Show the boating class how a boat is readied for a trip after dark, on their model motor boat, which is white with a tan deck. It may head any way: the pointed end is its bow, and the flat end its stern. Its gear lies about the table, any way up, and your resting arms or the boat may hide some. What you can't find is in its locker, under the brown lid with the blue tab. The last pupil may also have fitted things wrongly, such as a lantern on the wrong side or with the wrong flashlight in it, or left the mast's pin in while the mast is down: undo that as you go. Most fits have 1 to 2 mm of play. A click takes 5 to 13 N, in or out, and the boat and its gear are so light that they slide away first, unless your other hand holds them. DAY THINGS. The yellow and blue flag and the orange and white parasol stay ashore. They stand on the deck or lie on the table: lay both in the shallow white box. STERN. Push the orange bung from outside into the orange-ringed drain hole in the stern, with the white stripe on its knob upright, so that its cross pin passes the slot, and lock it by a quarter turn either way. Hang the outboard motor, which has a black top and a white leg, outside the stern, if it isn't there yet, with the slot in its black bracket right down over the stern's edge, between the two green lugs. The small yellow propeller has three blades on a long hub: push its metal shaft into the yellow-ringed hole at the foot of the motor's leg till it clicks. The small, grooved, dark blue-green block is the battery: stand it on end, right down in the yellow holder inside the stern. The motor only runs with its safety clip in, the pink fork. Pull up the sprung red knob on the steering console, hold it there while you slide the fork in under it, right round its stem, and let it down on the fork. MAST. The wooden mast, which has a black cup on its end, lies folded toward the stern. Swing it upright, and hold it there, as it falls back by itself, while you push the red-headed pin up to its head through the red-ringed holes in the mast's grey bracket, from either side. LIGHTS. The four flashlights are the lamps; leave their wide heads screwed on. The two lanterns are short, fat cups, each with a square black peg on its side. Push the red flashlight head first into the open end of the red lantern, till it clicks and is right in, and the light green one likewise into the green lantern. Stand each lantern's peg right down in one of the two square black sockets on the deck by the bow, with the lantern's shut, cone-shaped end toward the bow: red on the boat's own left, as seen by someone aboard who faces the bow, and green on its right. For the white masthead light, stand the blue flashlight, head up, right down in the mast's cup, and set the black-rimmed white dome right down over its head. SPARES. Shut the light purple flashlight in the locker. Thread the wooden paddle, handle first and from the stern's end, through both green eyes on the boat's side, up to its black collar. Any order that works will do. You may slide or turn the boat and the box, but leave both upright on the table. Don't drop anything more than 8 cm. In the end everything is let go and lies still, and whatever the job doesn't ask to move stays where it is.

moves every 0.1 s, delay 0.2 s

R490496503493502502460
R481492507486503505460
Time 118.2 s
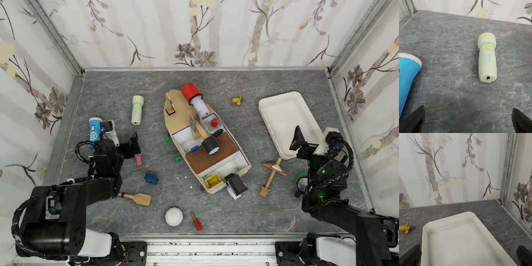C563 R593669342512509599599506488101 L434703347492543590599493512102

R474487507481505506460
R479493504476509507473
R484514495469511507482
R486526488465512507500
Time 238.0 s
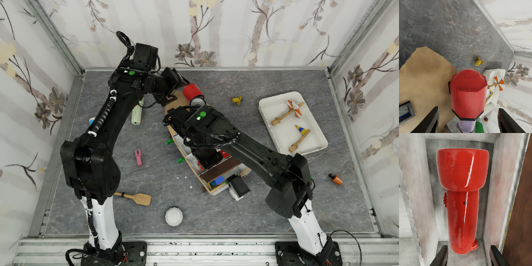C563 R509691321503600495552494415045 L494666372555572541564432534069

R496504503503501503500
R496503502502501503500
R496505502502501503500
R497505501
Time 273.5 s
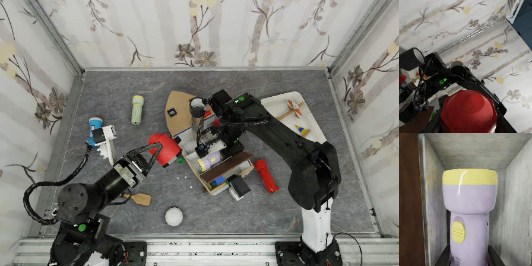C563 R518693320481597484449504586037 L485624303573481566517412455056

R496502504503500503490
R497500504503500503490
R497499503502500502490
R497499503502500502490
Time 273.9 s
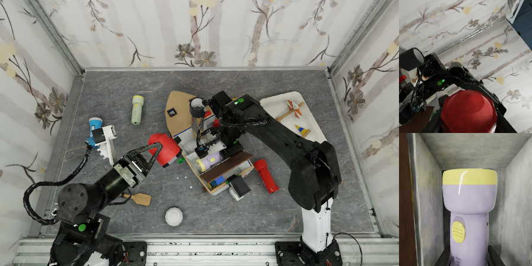C563 R518694320480597485449503586037 L485624303573481566517412455056

R497499503
R497499503
R497499503
R497499503
R498499503
R497499503
R497499503
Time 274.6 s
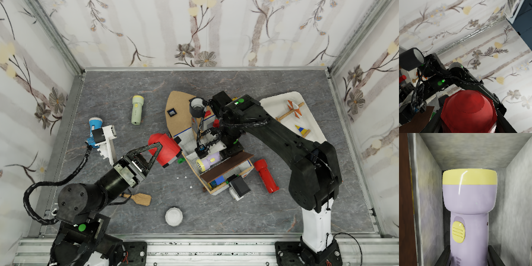C563 R518694320480597486449502586037 L485624303573481566517412455056

R498499503
R498499503
R498499502
R499499501
hold
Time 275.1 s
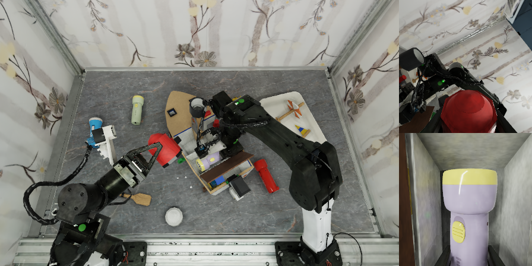C563 R517694321479597487449501586037 L485624303573481566517412455056

hold
R500499499500500500514
R500499499500500500505
hold
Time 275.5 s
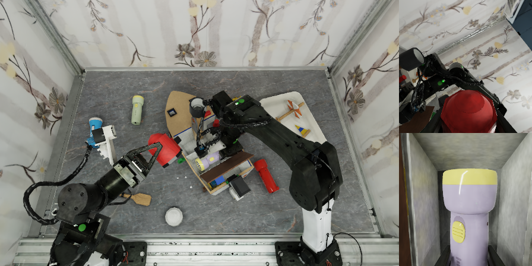C563 R517694321479597487449500586038 L485624303573481566517412455056

hold
R502498498
R502498498
R502498498
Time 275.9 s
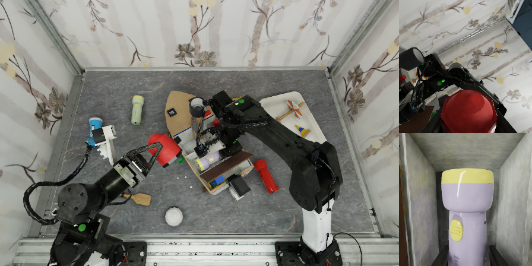C563 R517695322478597488449499586042 L485624303573481566517412456056

R502498498
R501498498
R501498499
R501499499
R501498499
R501499499
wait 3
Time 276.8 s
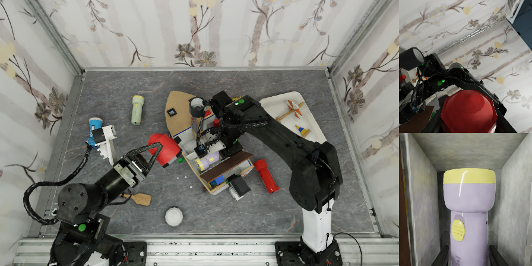C563 R517695321478597488449500586042 L485624303573481566517412456056

R504485503
R509471506500501500500
R513458507500503500500
R518455505499506498500
R525456499497512496518
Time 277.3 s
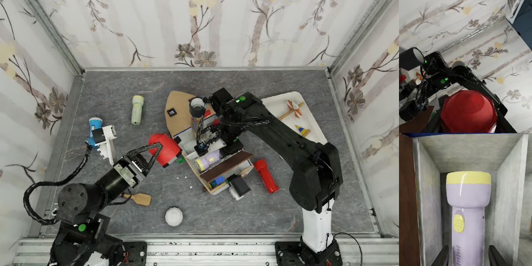C563 R517689322478597489449498586042 L485624303573481566517412456056

R528457495496517494518
R528460498497522494510
R527462503499525495500
R525468508501527496500
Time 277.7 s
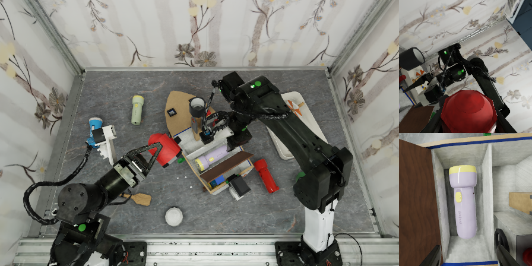C563 R521674324477597491457498590060 L485624303573481566517412456056

R523472511503528497500
R522477511503529497500
R522479511503530498500
R524483507501531498500
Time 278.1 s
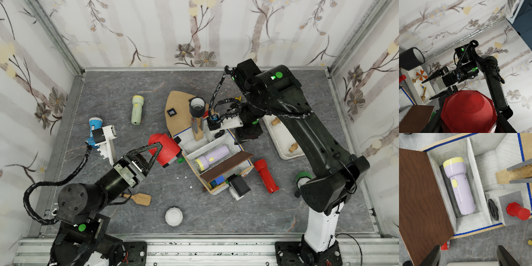C563 R526663326477597499479496598060 L485624303573481566517412456056

R525486505500531497500
R527492499498530496500
R528499494496530495500
R530507488493530494500
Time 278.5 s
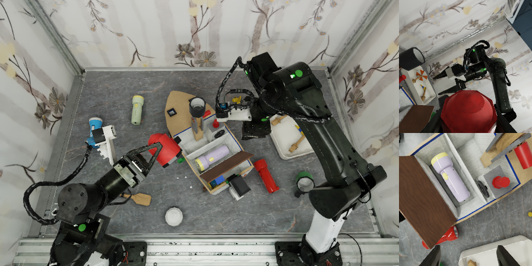C563 R532656328478597507505494600060 L485624303573481566517412456056

R530510486492530494500
R530514483492529493500
R530517481491529493500
R529520479491529492500
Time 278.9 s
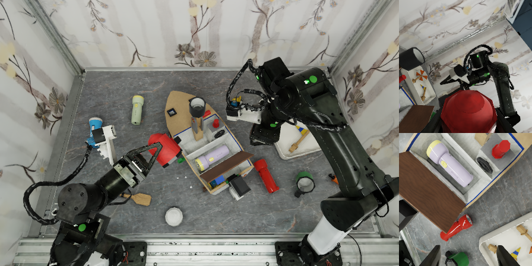C563 R540656322485599504533501594060 L485624303573481566517412456056

R528522480492528492500
R526526483495529492500
R523529488497529493500
R520533494501530494500
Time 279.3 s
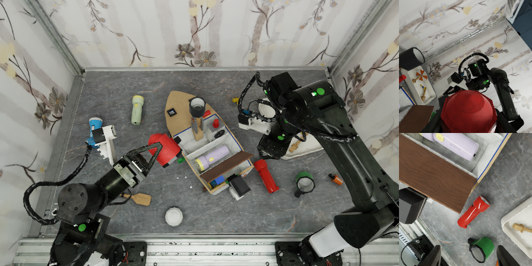C563 R548662313492600496555508583060 L485624303573481566517412456056

R518536498503530495500
R517541500505530495500
R515543502506530496500
R510532508506524497500
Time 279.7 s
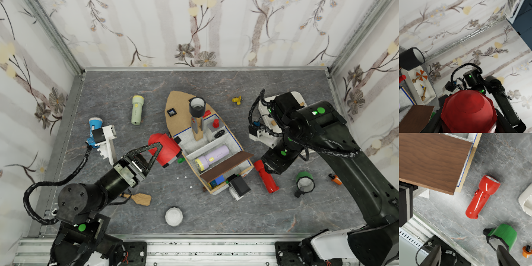C563 R554671307496600493572507569060 L485624303573481566517412456056

R508531510507522497500
R506531511507520497500
R507535505506519497500
R505526507505515498500
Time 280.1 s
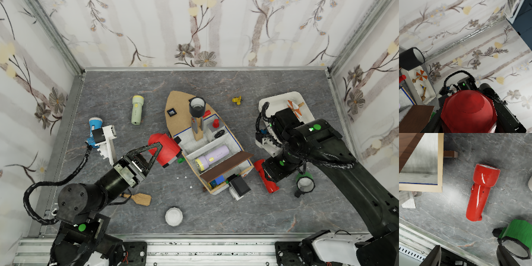C563 R557682305498600495585505552060 L485624303573481566517412456056

R503521510506511498500
R502519512506509498500
R503520510505507498500
R504519509504507498500
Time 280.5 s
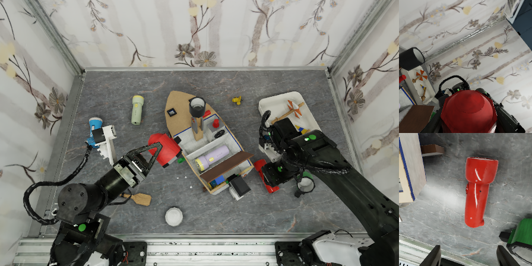C563 R558690304498600496591503541060 L485624303573481566517412456056

R503516509504506498500
R503515508504505498500
R503515508504505498500
R503515507504505498500
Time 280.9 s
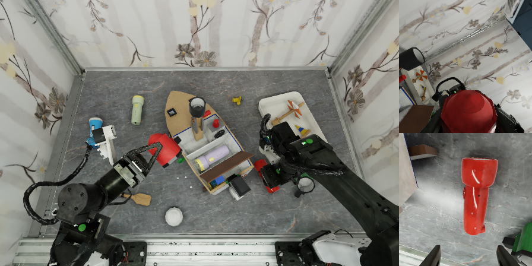C563 R559693304498600497592503538060 L485624303573481566517412456056

R503513507504505497500
R503510507503504497500
R503507508503503498500
R503507507503503498500
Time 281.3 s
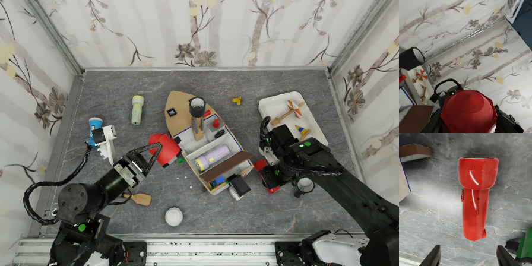C563 R559696304498600497593502536060 L485624303573481566517412456056

R503507506503503498500
R503507505502502498500
R503506505502502497500
R503505505502502498500
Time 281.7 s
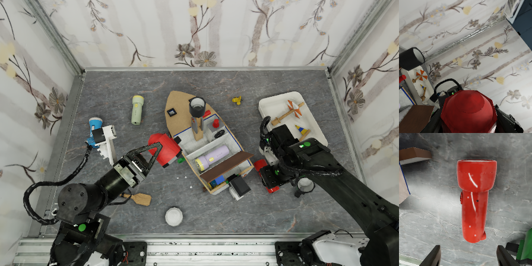C563 R559696305498600498594502535060 L485624303573481566517412456056

R502504504
R502503502
R501502501
R501502500
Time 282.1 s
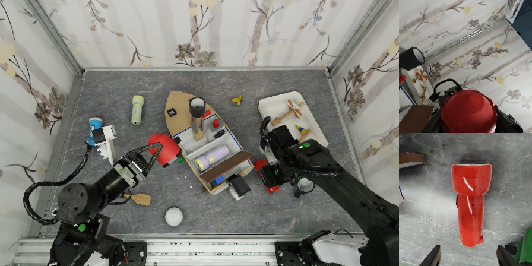C563 R560697306500600501594500534060 L485624303573481566517412456056

R500502499
R500502499
hold
hold
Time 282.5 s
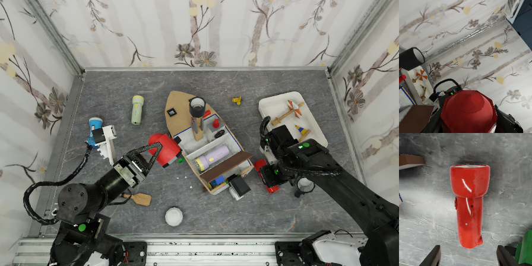C563 R560698306500600501594500534060 L485624303573481566517412456056

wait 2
R501511500
R501521500
R502526501500500499500
R500522504
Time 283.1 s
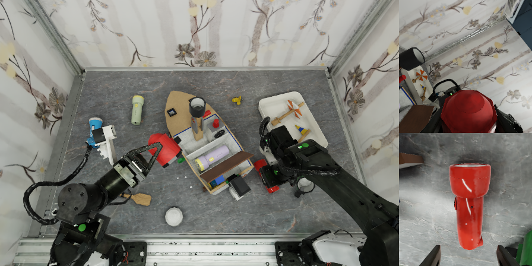C563 R560701305501600499594499534060 L485624303573481566517412456056

R499513508504500501500
R498509509504500501500
R498509507504499501500
R499509506
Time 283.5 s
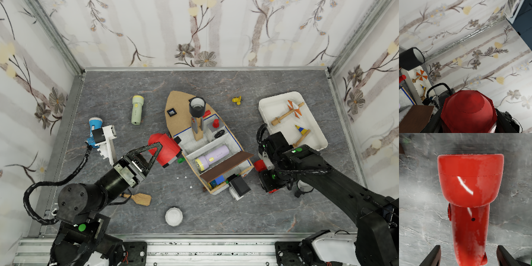C563 R561707305502600498594499533060 L485624303573481566517412456056

R500509504
R499508505
R499508505
R499507505
